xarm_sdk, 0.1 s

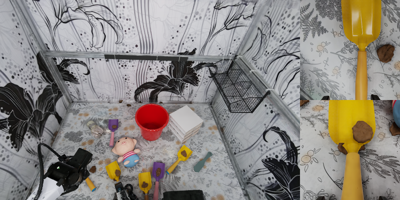R 117 100 22, 74 37 -56, 45 -89 1, 53. L 159 301 121, 24 24 -94, 70 -72 -1, 40. Camera -59 -12 893, 68 -4 -73, -3 -100 3
right.set_servo_cartesian([116.5, 100.2, 22.2, 179.2, -55.7, 27.3])
right.set_gripper_position(490)
left.set_servo_cartesian([159.2, 300.8, 121.1, -179.5, -19.8, 43.9])
left.set_gripper_position(370)

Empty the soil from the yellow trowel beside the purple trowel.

right.set_servo_cartesian([116.6, 98.1, 17.0, 179.0, -54.8, 28.1])
right.set_gripper_position(481)
left.set_servo_cartesian([159.2, 300.6, 121.1, -179.5, -19.8, 43.9])
left.set_gripper_position(377)
